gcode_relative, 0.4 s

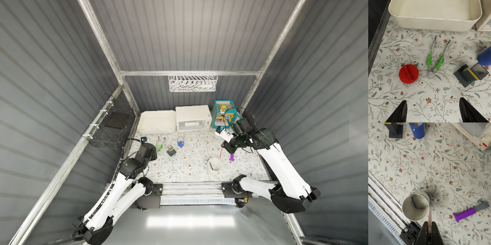R 184 -182 294, 30 33 -89, 73 -69 -1, 6. L 194 282 208, 69 11 -71, 16 -99 1, 61. Camera -115 49 882, 63 0 -77, -1 -100 -1

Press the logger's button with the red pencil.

T1 G91 G1 X-7.4 Y6.1 Z-3.7 A1.5 B6.0 C-2.3 S0.0
T2 G91 G1 X0.0 Y0.0 Z0.0 A0.0 B0.0 C0.0 S60.3
